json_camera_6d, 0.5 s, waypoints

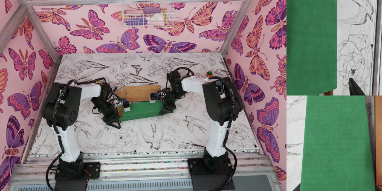R 88 68 962, -56 55 62, -16 -81 57, 67. L -128 149 918, 53 74 43, 14 42 -90, 45. Camera 877, 0 -54 -84
{"right": {"position": [0.088, 0.068, 0.962], "rotation": [-0.810, -0.226, -0.540, -0.156, -0.806, 0.571], "gripper": 0.067}, "left": {"position": [-0.128, 0.149, 0.918], "rotation": [0.838, -0.532, -0.118, 0.139, 0.419, -0.897], "gripper": 0.045}}

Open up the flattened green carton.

{"right": {"position": [0.091, 0.073, 0.961], "rotation": [-0.815, -0.228, -0.532, -0.161, -0.793, 0.587], "gripper": 0.061}, "left": {"position": [-0.124, 0.142, 0.920], "rotation": [0.829, -0.539, -0.150, 0.127, 0.442, -0.888], "gripper": 0.046}}
